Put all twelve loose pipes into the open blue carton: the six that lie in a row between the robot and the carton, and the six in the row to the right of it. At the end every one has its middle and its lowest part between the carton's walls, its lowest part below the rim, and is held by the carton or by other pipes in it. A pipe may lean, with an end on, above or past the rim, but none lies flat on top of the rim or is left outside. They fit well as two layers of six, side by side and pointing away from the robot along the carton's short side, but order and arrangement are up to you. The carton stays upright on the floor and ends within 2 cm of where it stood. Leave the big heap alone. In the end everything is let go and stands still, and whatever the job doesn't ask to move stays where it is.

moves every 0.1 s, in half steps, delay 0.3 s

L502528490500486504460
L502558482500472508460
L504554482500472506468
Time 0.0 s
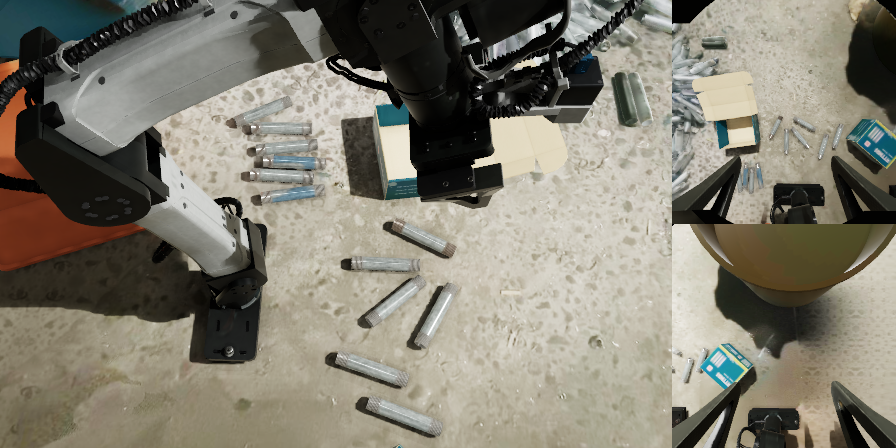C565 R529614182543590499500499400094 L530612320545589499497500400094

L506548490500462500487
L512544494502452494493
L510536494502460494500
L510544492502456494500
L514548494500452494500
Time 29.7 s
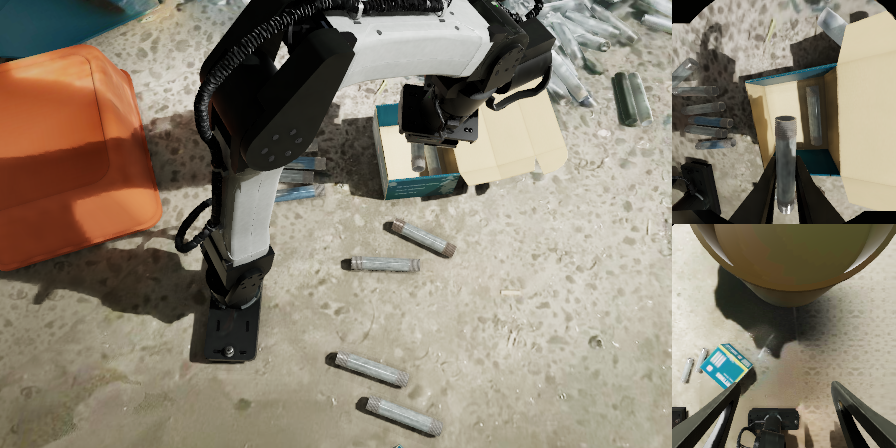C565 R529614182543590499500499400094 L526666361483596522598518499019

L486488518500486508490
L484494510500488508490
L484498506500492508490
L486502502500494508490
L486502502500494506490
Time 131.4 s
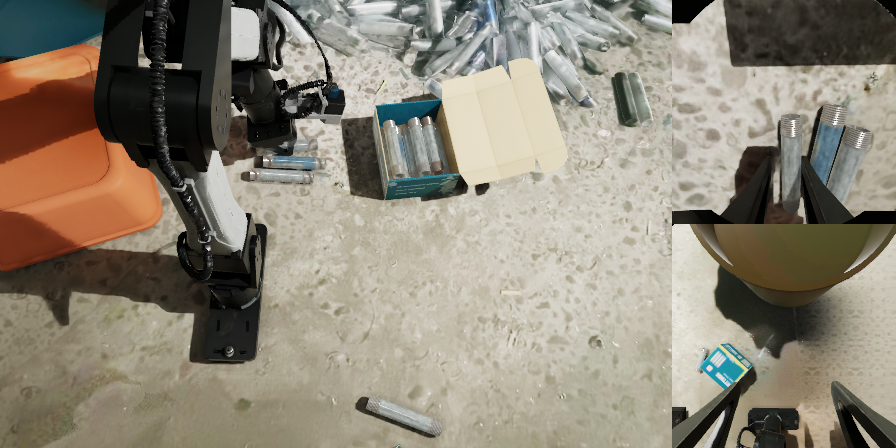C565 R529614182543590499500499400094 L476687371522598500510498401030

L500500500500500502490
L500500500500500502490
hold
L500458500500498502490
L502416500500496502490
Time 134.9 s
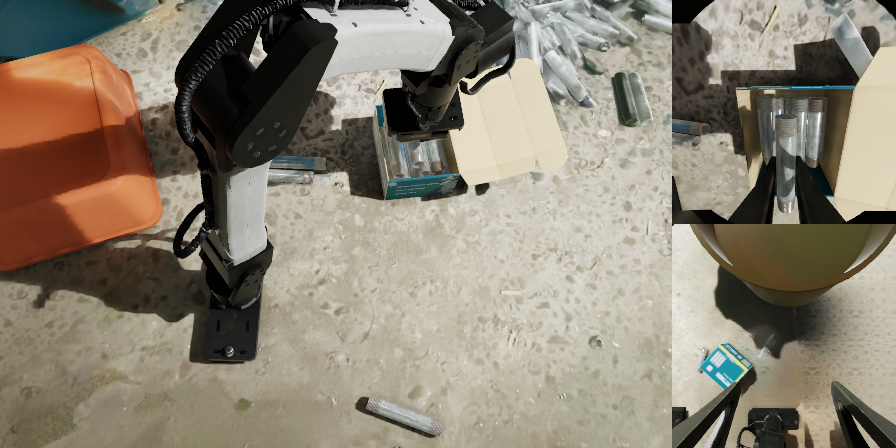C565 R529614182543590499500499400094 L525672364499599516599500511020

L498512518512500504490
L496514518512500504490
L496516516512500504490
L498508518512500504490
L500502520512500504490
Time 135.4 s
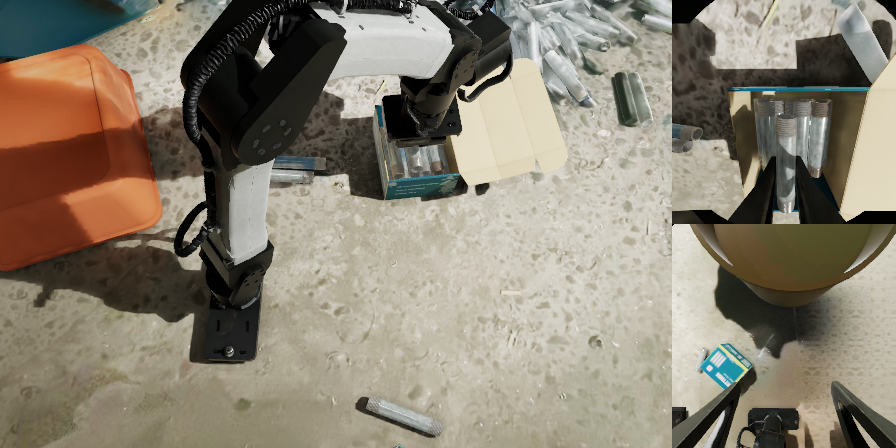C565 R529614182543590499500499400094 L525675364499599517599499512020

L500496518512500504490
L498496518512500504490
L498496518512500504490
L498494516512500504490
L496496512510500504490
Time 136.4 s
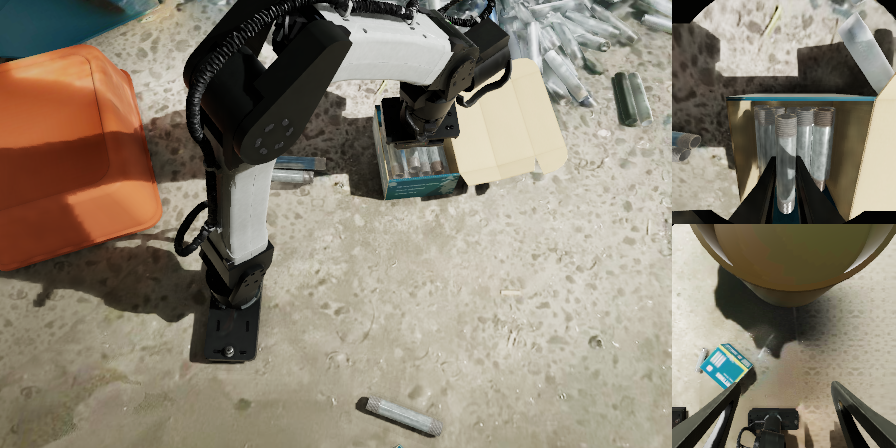C565 R529614182543590499500499400094 L524677366497598521599501512020

hold
L502500500498500500514
L502500500500500500505
hold
hold
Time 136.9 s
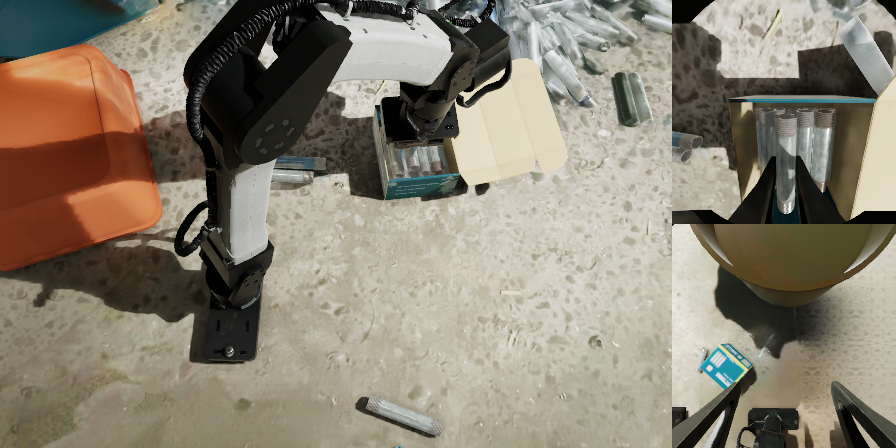C565 R529614182543590499500499400094 L524677366496597522599501512021

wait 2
L502480500
L500462500
L498446500500516498500
L488438496498534500500
L470436492498548502500
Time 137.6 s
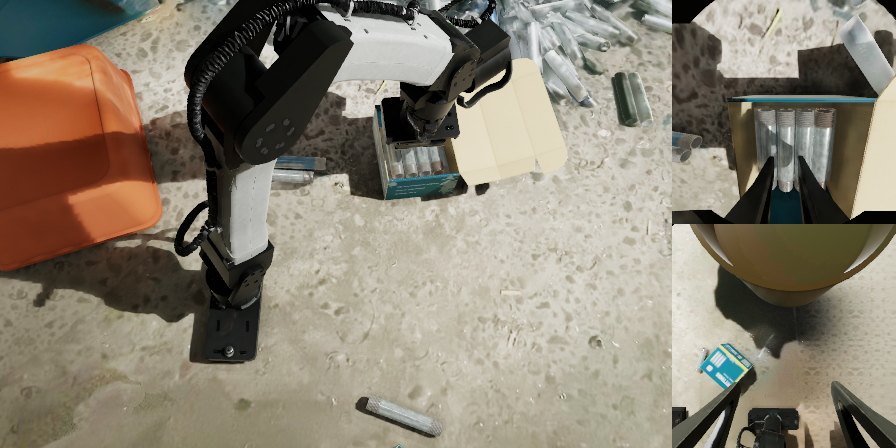C565 R529614182543590499500499400094 L525676366497597522599501512025

L462432490498558500500
L450442490496560498500
L440460486492562500500
L432484477490564504500
L434494473490566504500
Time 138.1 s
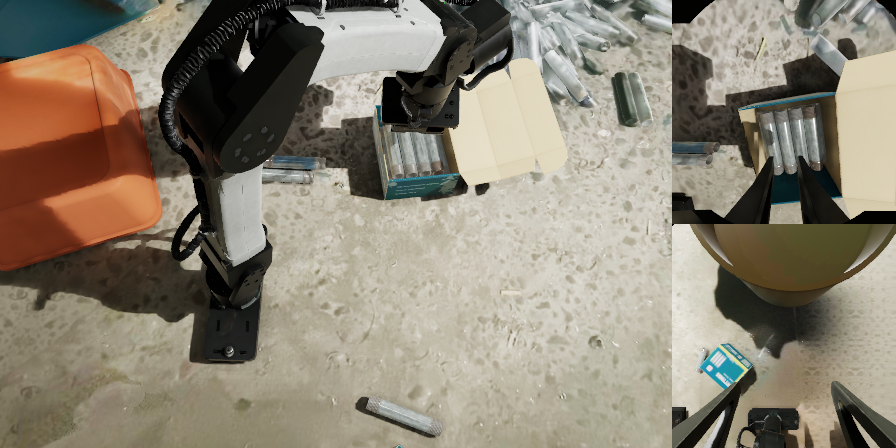C565 R529614182543590499500499400094 L524667368502597525600500492025

L438498474490568500500
L444498476492570498500
L448500480494570496500
L452502478494570494500
L456504480494570492500
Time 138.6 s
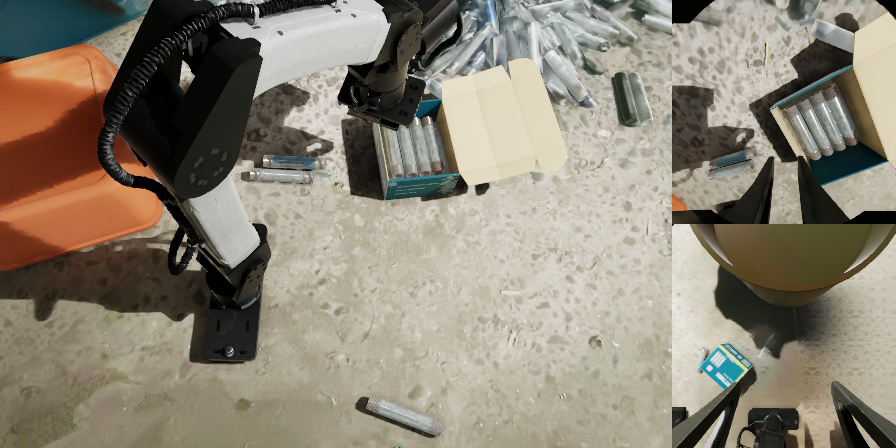C565 R529614182543590499500499400094 L511665368506597521592503460024

L458504482496570490500
L460506482496572490500
L462508480498572490500
L464510480498572488500
L464510478498572488500
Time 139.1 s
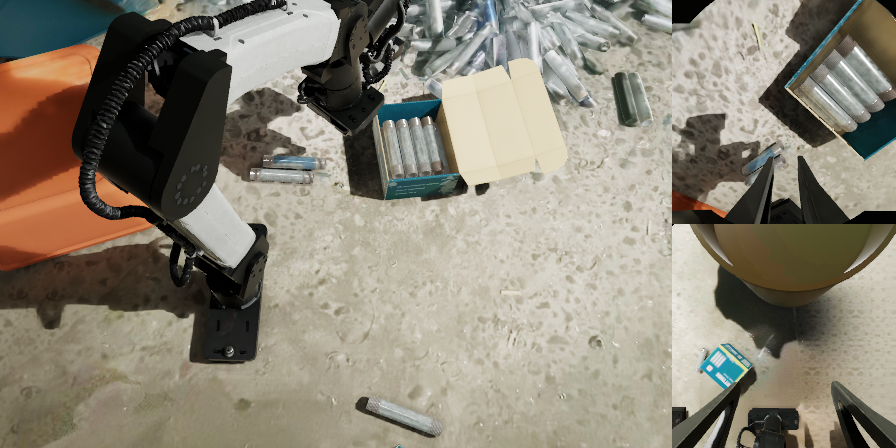C565 R529614182543590499500499400094 L499667367510598514573502431024

L466510480498572488500
L468512480500572488500
L468516478498572486500
L470520476496570488500
L484514476496554488500
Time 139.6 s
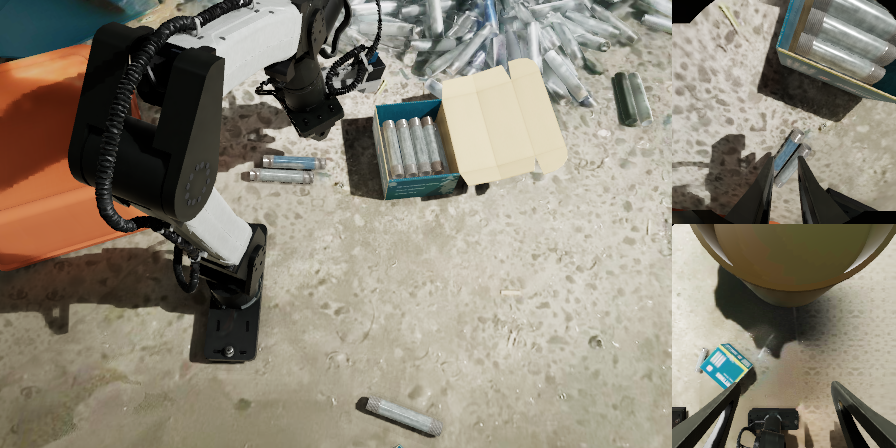C565 R529614182543590499500499400094 L488670367514599508544501410024

L490518472494550488500
L492520470492544488500
L490522472490538488500
L492520472490534488500
L500514472490526488500
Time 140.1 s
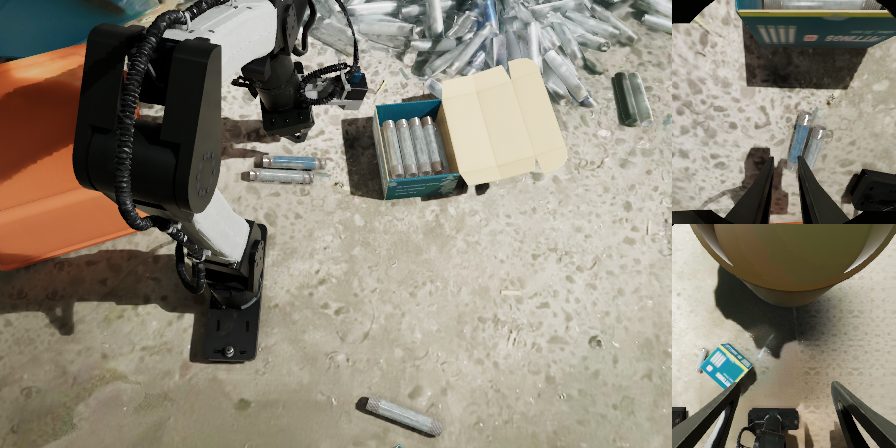C565 R529614182543590499500499400094 L481673368516599504513502401024

L506514474492518486500
L510518474492512486500
L510522474492508486500
L512520480494506486500
L514514484494504486500
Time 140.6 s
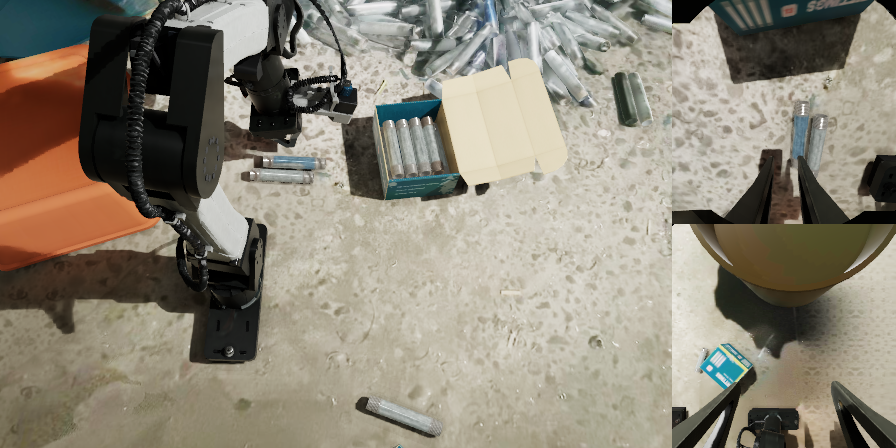C565 R529614182543590499500499400094 L479675367516599500498501400024

L514508488496502486500
L514504486496502486500
L514504486496502486500
L512504484496502486500
L512504484496502486500
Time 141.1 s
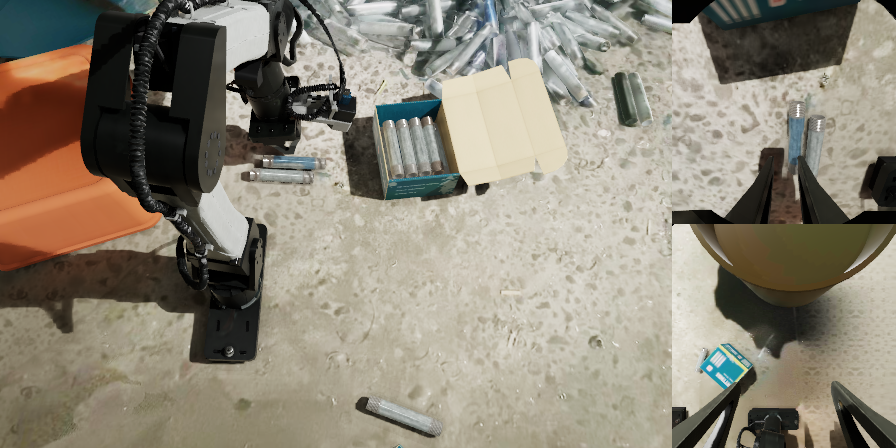C565 R529614182543590499500499400094 L478678366515599499497499400024

L512502486496502488500
L510496494498502490500
L508496498500502494500
L504496498
hold
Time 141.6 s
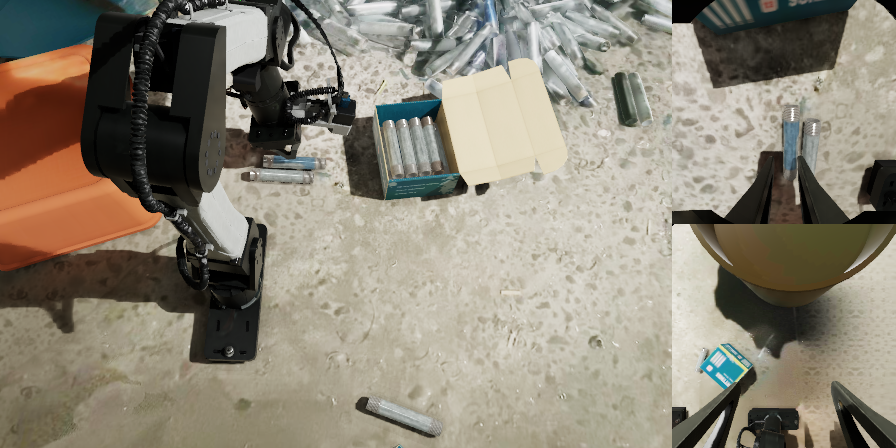C565 R529614182543590499500499400094 L479679365519598497496497400024

hold
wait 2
L498506498500500500506
L500512498500500500506
L500518500
L500516504
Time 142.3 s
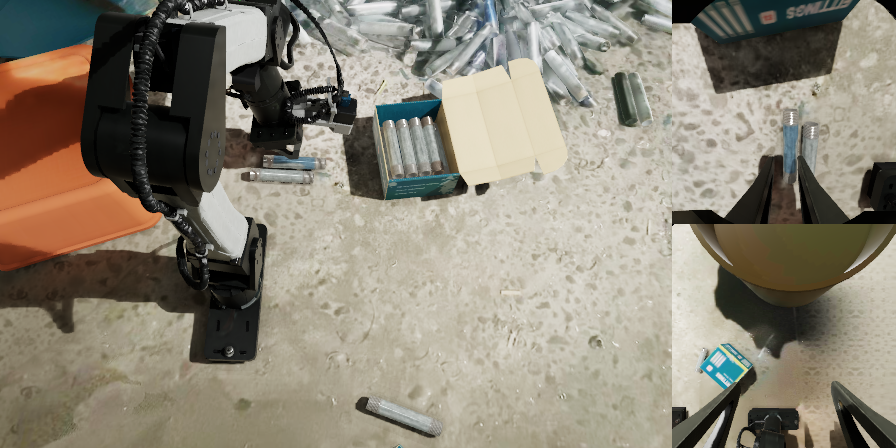C565 R529614182543590499500499400094 L480679364522598496495497400025

L502518506
L502520506
L500522506
L500520506
L500516506
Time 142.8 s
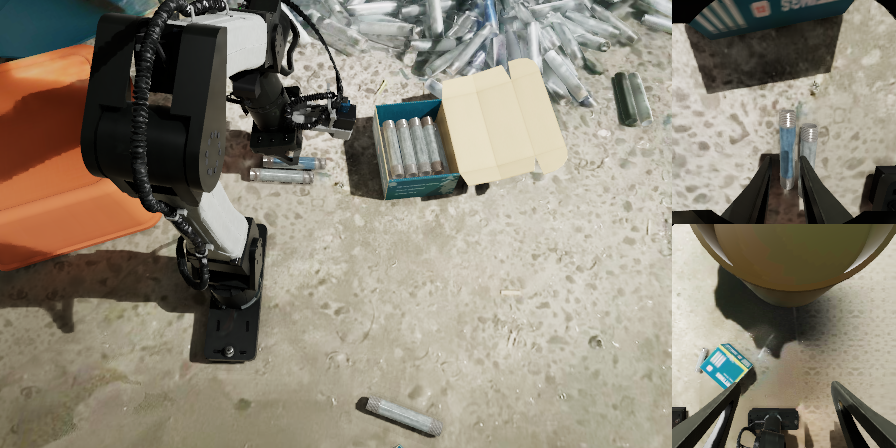C565 R529614182543590499500499400094 L480681364522598496495497400030

L500512504
L500512502
L500510502
L500510502
L500508500
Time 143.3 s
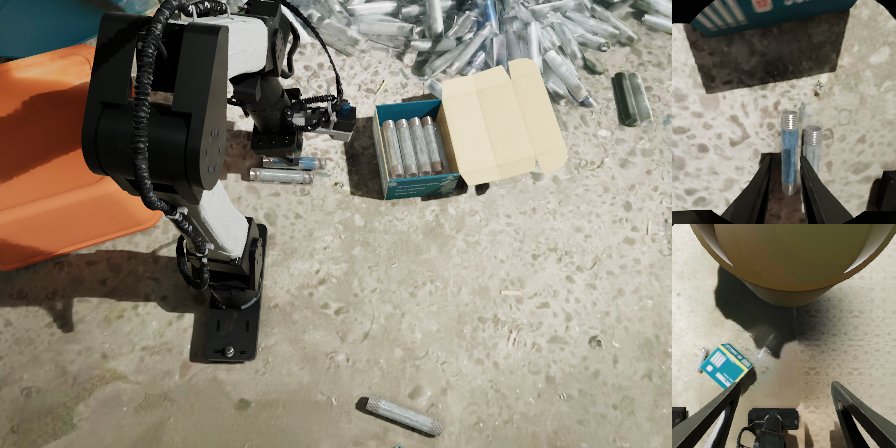C565 R529614182543590499500499400094 L480682364522598498495499400030

L500506502
hold
hold
hold
hold
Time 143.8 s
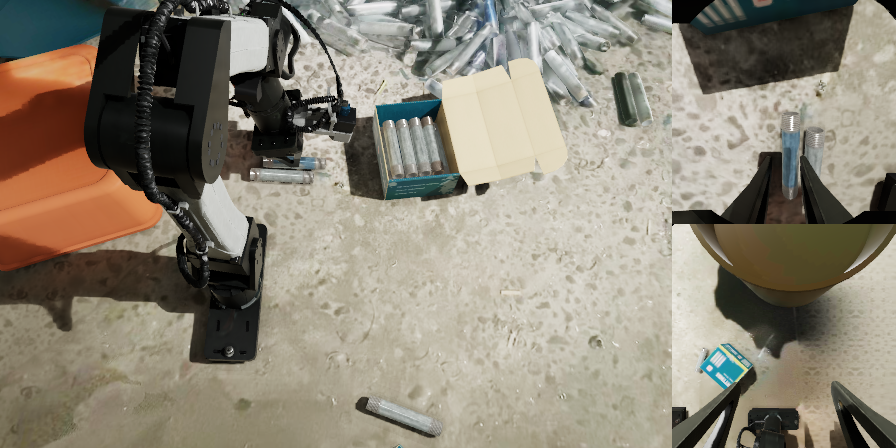C565 R529614182543590499500499400094 L480683364522598497495498400030

L500506498
L500512498
L500512498
L500514500
L500514504
L500512502
L500506502
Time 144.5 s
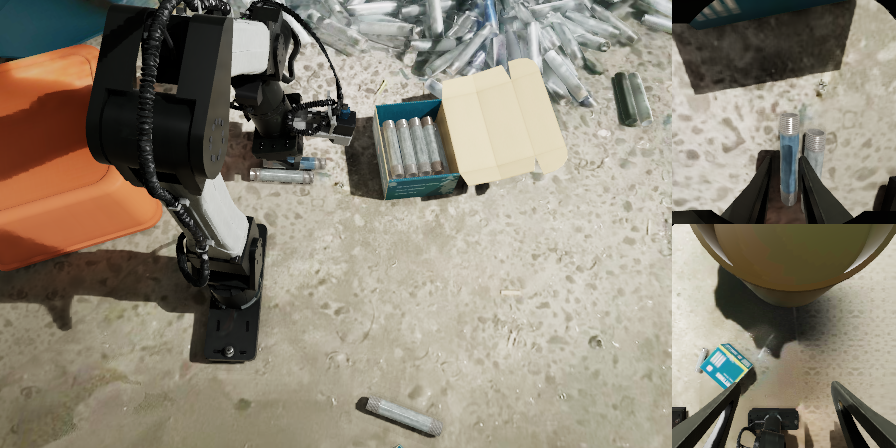C565 R529614182543590499500499400094 L480685364522598496495497400030

hold
hold
hold
hold
L500502500500500500479
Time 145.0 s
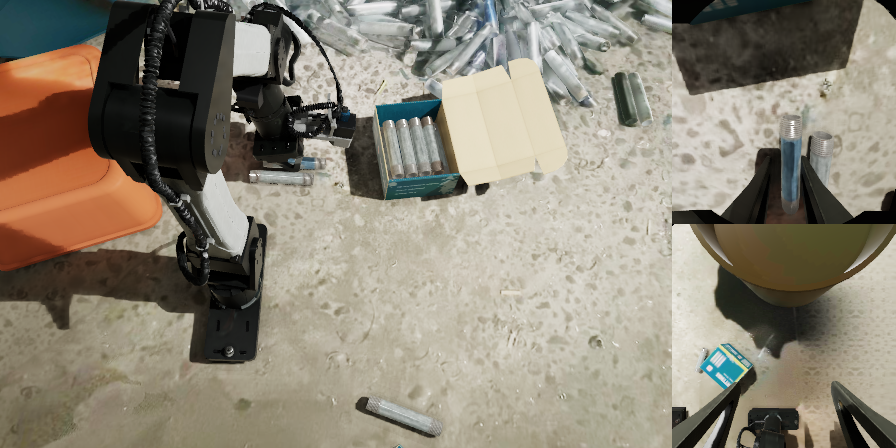C565 R529614182543590499500499400094 L480687364522598496495497400030

L500502500500500500479
L500502500500500500489
L500502500500500500490
L500502500500500500490
hold
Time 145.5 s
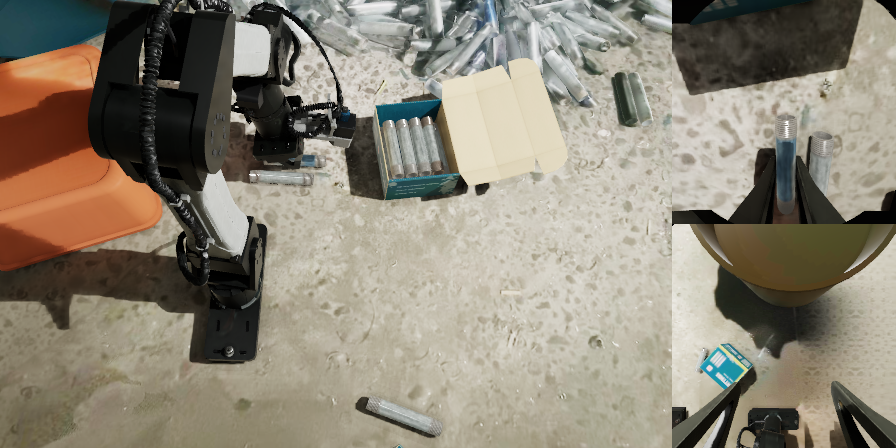C565 R529614182543590499500499400094 L480687364522598496495497400019

L500458500500498500490
L500416500500496500490
L506398502500480500490
L512392504502464500490
L524412492498450502490
L532430482492444502490
L542438486494440502490
L544440496498436504490
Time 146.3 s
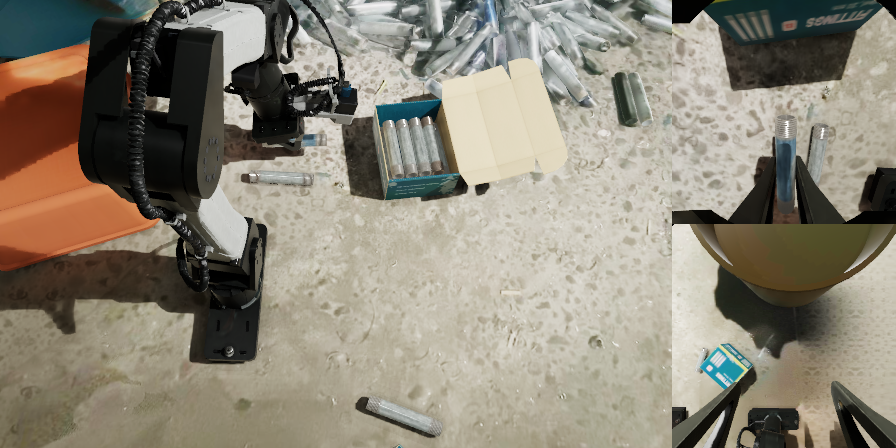C565 R529614182543590499500499400094 L481676367523597501505500400019

L546442504502434504490
L546446508502432504490
L546450512504432504490
L546452514506430504490
L550456518508430506490
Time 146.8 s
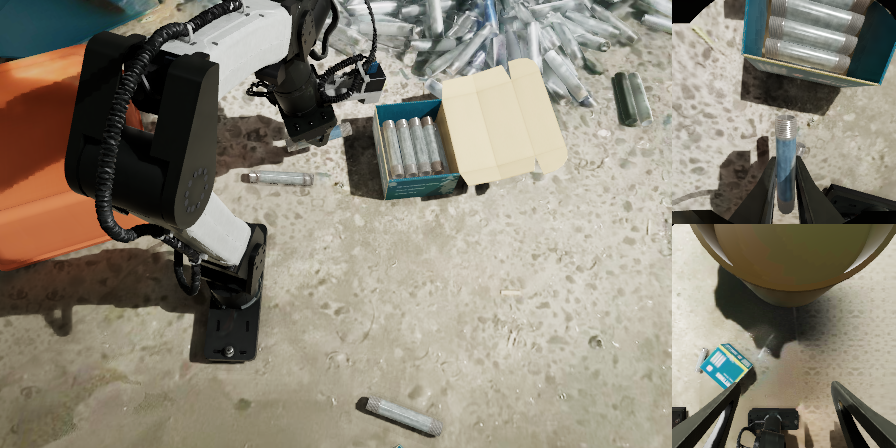C565 R529614182543590499500499400094 L491669364522597503534495406019

L550462520508430506490
L552468522508430504490
L550472524508428504490
L552474524510428504490
L556472528512430504490
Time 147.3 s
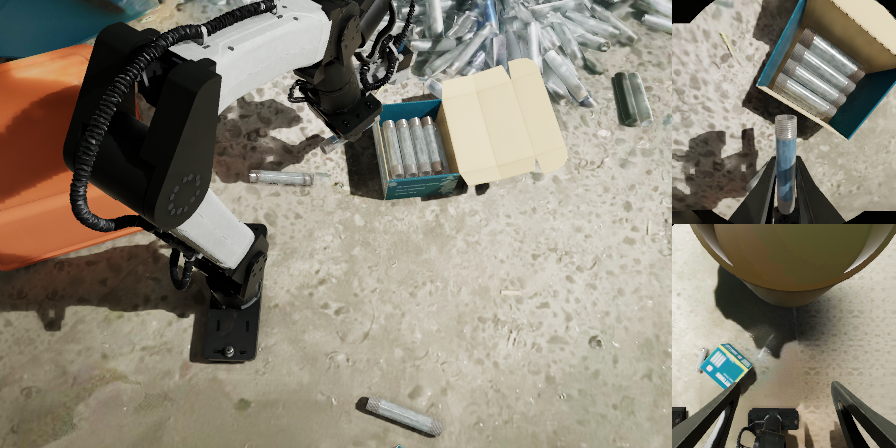C565 R529614182543590499500499400094 L503666363518598509564495424019

L556474528512430504490
L554476528512430504490
L554478526512430504490
L552478524514430504490
L550482520512432504490
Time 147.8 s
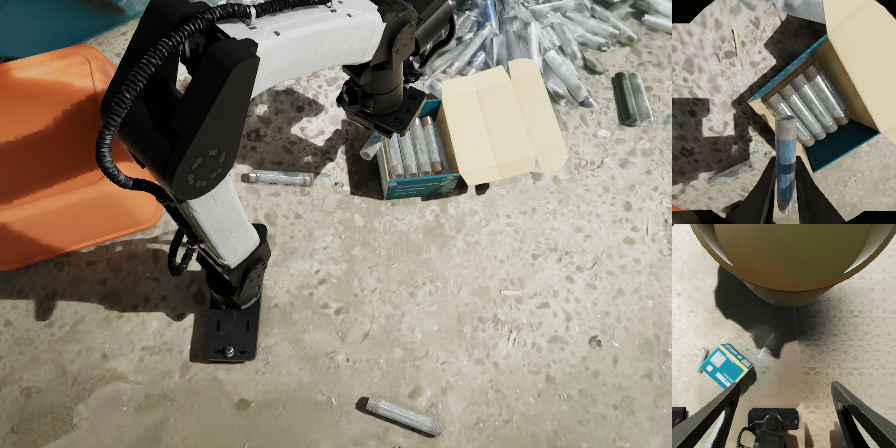C565 R529614182543590499500499400094 L515666364511599512587496452019

L548484518512432504490
L546490518512432506490
L544494518512432506490
L526500516512450506490
L506504514514466506490
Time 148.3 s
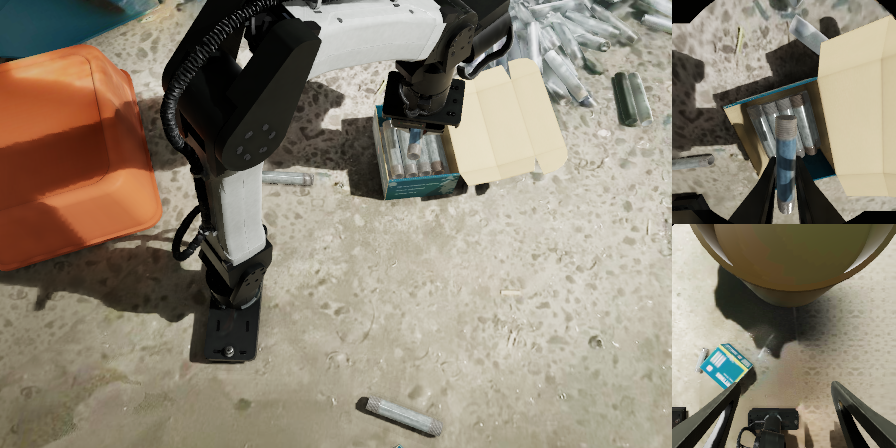C565 R529614182543590499500499400094 L527667365505599515599497486019

L494506512514480508490
L494510512514488508490
L496518512512494508490
L496518512512496506490
L500514514514496504490
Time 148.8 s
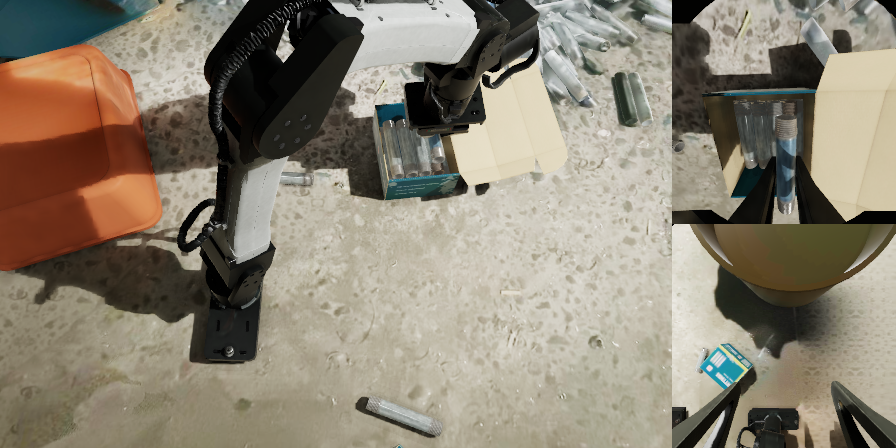C565 R529614182543590499500499400094 L532671366501599516600498509019

L502510514514496504490
L504502516514498504490
L504504516514498504490
L502506514514498504490
L500504512514498506490
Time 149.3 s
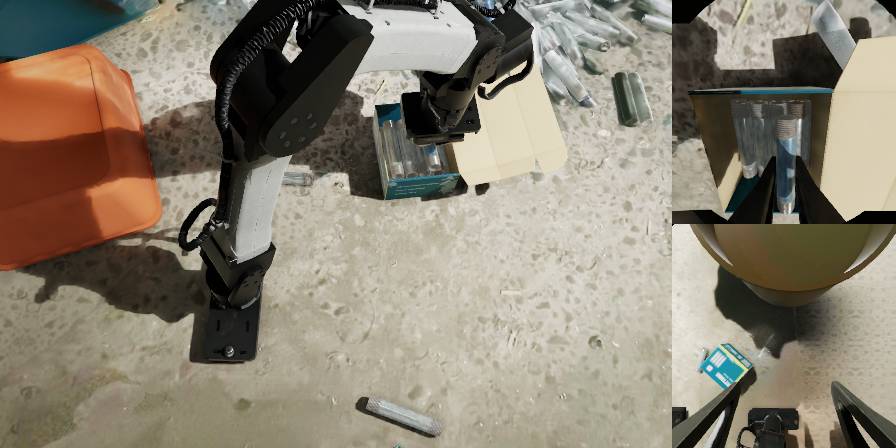C565 R529614182543590499500499400094 L532675365499599515599499511019

L500500512514498506490
L500498512514498506490
L500498512512498506490
L500498512512498506490
L500498512512498506490
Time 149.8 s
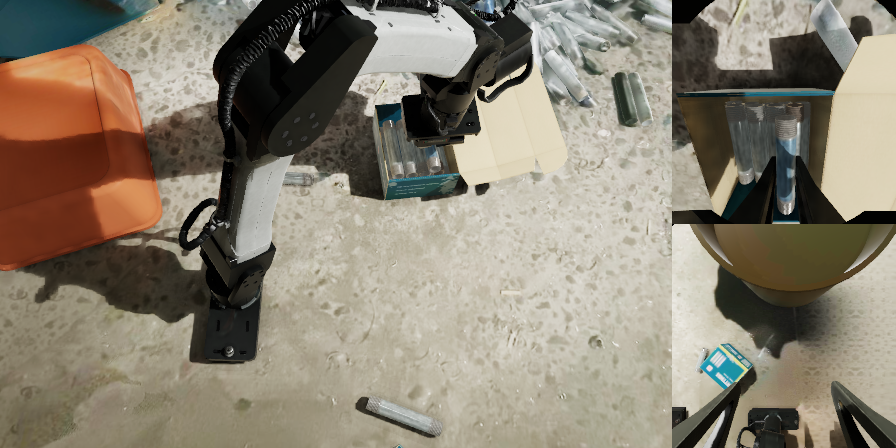C565 R529614182543590499500499400094 L532677366499599516599499511019

L500496512512498504490
L500496512508498502490
L500496510506498502490
L498496504
L500496502
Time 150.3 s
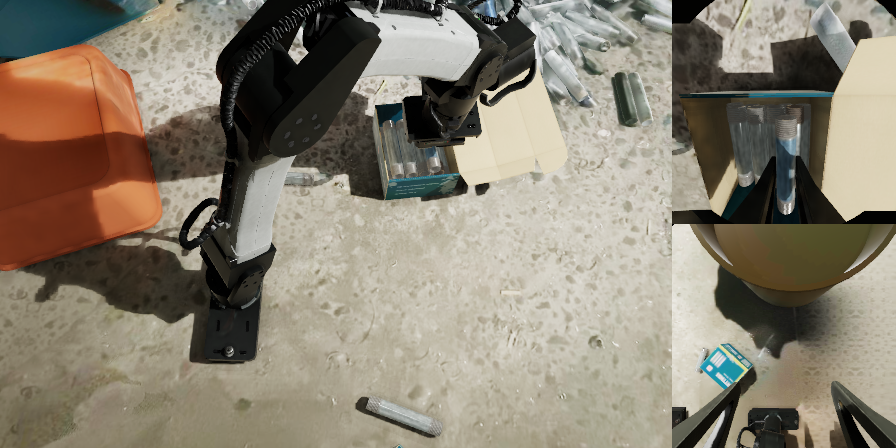C565 R529614182543590499500499400094 L532677366497598519599500511019

L500494500
L502494500
L502494500
L504494500
L504494500
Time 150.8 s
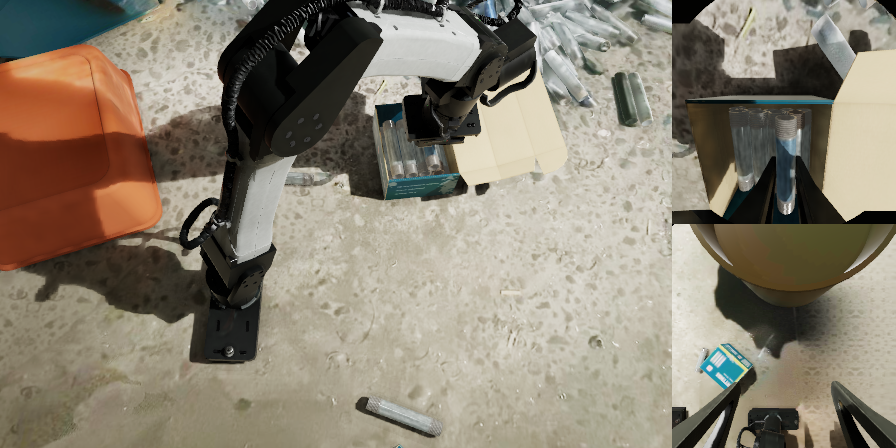C565 R529614182543590499500499400094 L532677367496598521599501512019

L504494500
L504494500
L504494502
L502496500
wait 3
L498500498500500500514
L498500498500500500506
hold
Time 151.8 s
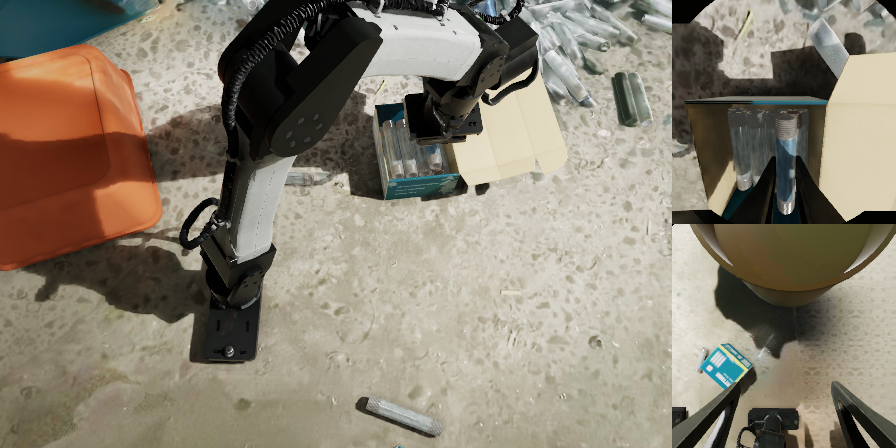C565 R529614182543590499500499400094 L532677367497598522599501512019

hold
hold
hold
L498482498
L498464498
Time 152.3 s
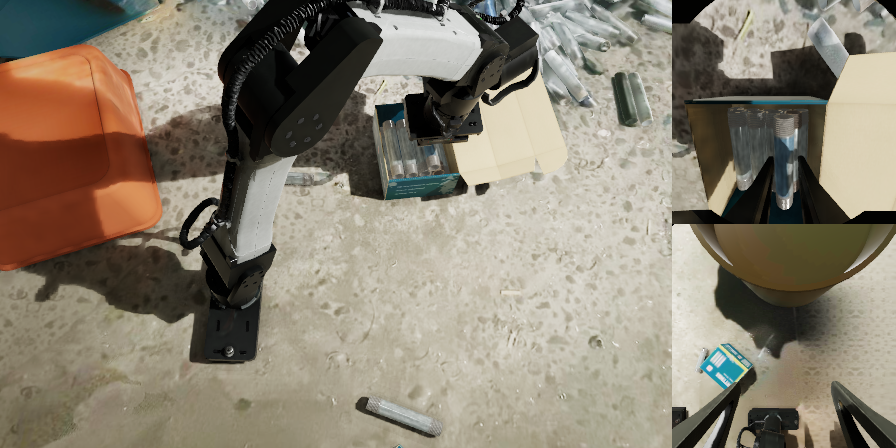C565 R529614182543590499500499400094 L532677367497598522599501512025

L490444496500518500500
L482428496500534498500
L464430492498548500500
L450442488498556500500
L432468483494560504500
L420490477492562508500
L424502475490564506500
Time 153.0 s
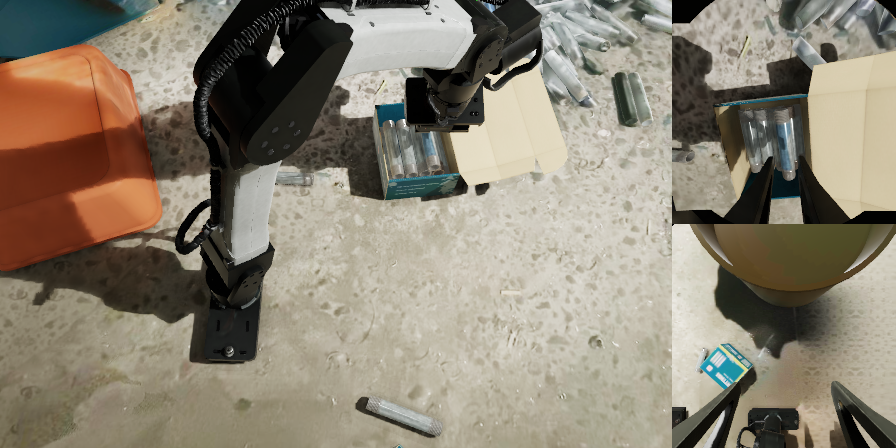C565 R529614182543590499500499400094 L532667368502597525600498498025

L430504475492566504500
L436506480494566500500
L440508480494568498500
L444512482494568496500
L450514484496570494500
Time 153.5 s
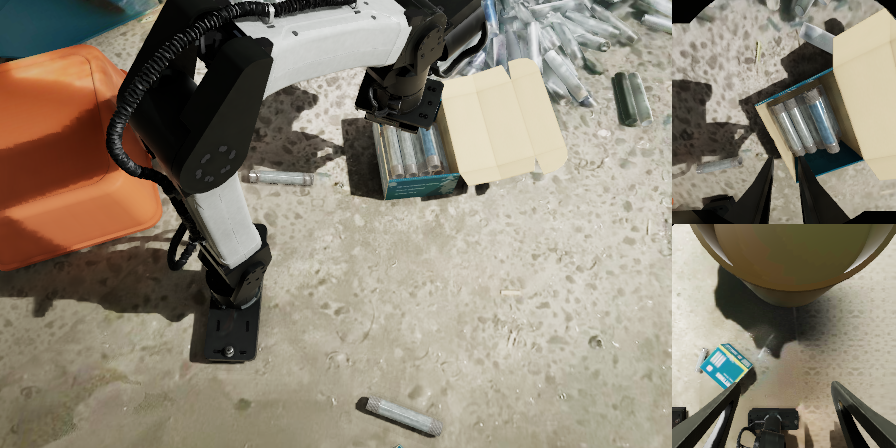C565 R529614182543590499500499400094 L516663365505598522594502465025

L452514486498570492500
L456514486498570490500
L456514488500570490500
L458516486500572490500
L458520484500572490500
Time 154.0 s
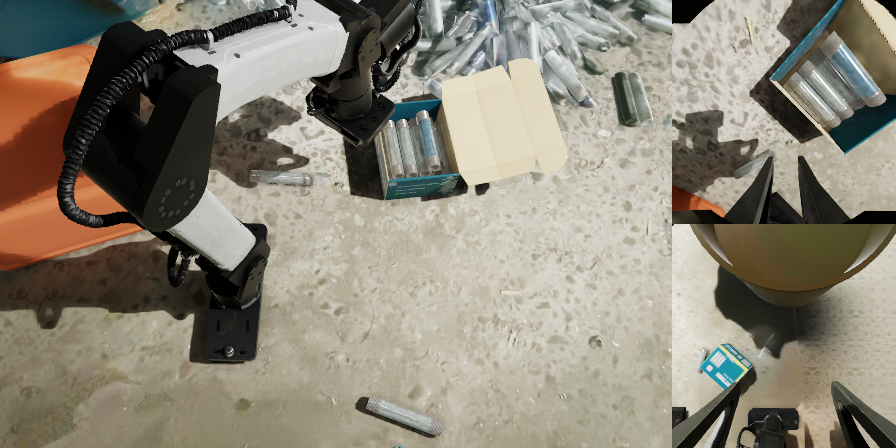C565 R529614182543590499500499400094 L501665362510598514576502435025

L458520484498572490500
L456522482498572490500
L456524480498572490500
L456526474498574488500
L462524474498570488500
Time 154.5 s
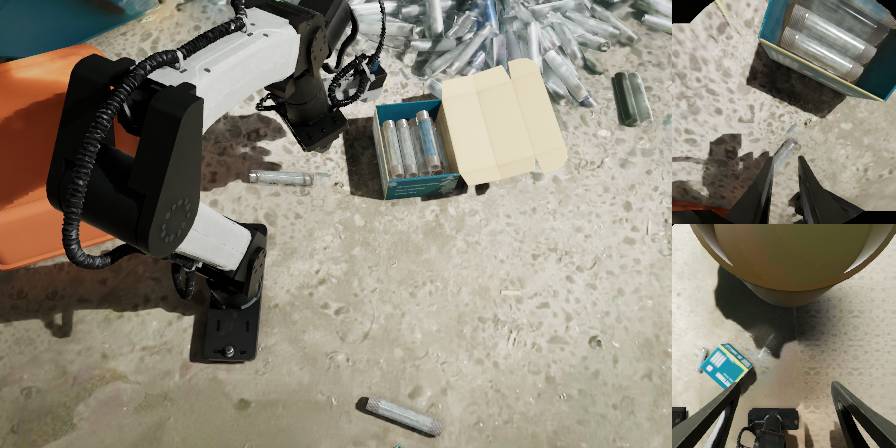C565 R529614182543590499500499400094 L489669361514599509549501413025

L478518476496558488500
L486518474496550488500
L488520472492544488500
L486524468490538490500
L490524470488534490500
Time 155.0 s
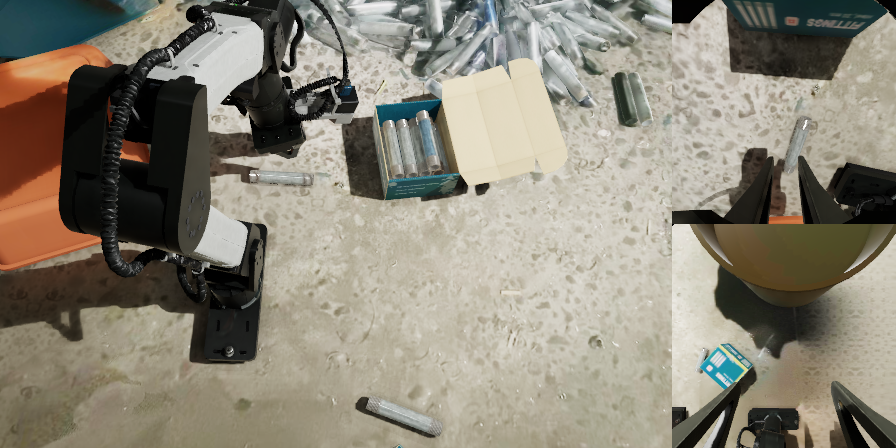C565 R529614182543590499500499400094 L479672361516599505517502402025

L494522468488528490500
L502524470486520488500
L506528470488514488500
L510530472486508488500
L512530476488506488500
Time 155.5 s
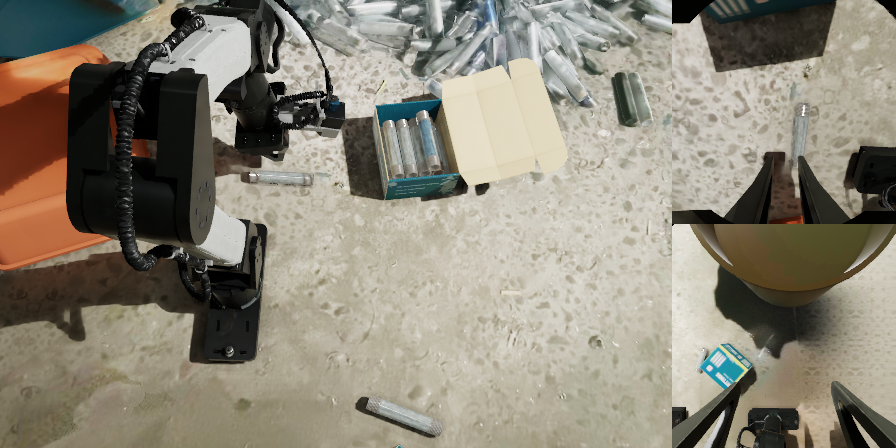C565 R529614182543590499500499400094 L474674361516599503499503400025

L512522486492502488500
L512516490494502488500
L512512490496502488500
L512512490494502488500
L512512488494502488500
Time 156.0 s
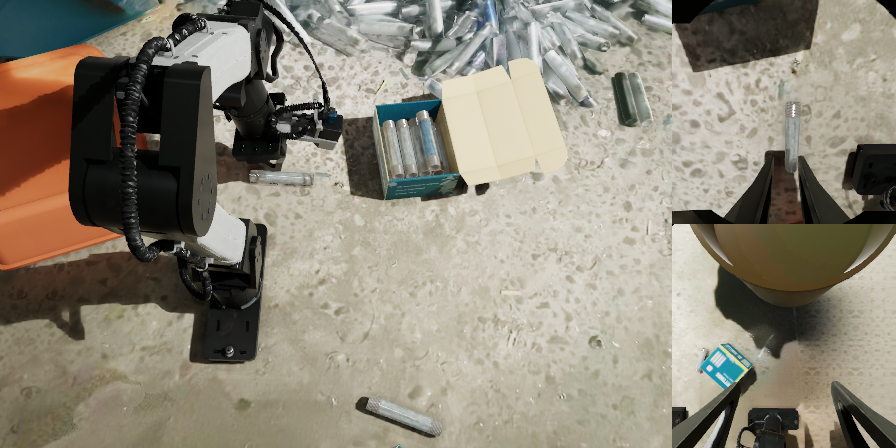C565 R529614182543590499500499400094 L474677358516599499495499400025

L512512488494502488500
L512510490494502490500
L508504494498500492500
L506502498
hold
